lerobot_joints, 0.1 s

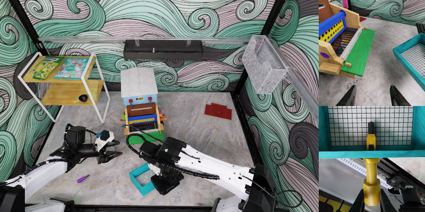R joints 62 84 72 -83 -13 25, 73 -86 166, -21 5 -98, 57 -81 -17, 21. L joints -9 70 28 -1 55 33, 252 122 148, 29 -88 -38, -94 -33 4, 51. Camera -124 -68 885, 65 1 -76, 1 -100 0
{"right_j1.pos": 61.9, "right_j2.pos": 83.6, "right_j3.pos": 72.2, "right_j4.pos": -82.6, "right_j5.pos": -13.2, "right_j6.pos": 25.3, "right_grip.pos": 23, "left_j1.pos": -8.6, "left_j2.pos": 70.0, "left_j3.pos": 28.4, "left_j4.pos": -0.6, "left_j5.pos": 55.1, "left_j6.pos": 33.3, "left_grip.pos": 55}

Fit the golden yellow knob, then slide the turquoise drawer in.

{"right_j1.pos": 67.9, "right_j2.pos": 86.2, "right_j3.pos": 69.7, "right_j4.pos": -75.8, "right_j5.pos": -2.0, "right_j6.pos": 41.0, "right_grip.pos": 1, "left_j1.pos": -5.2, "left_j2.pos": 71.1, "left_j3.pos": 27.2, "left_j4.pos": 1.2, "left_j5.pos": 55.9, "left_j6.pos": 49.6, "left_grip.pos": 55}
